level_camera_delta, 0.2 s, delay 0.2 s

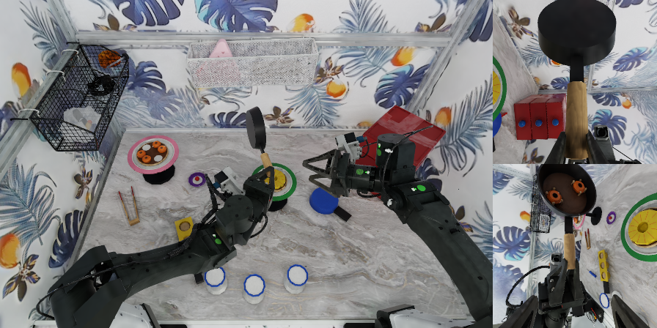R 160 561 426, -87 30 38, 36 93 10, 73. L 62 588 441, 44 -2 90, 3 -100 -4, 20. Camera 874, 0 78 62, 100 -1 0

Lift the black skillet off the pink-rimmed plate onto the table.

R501488502507502500501 L528478480509493468480
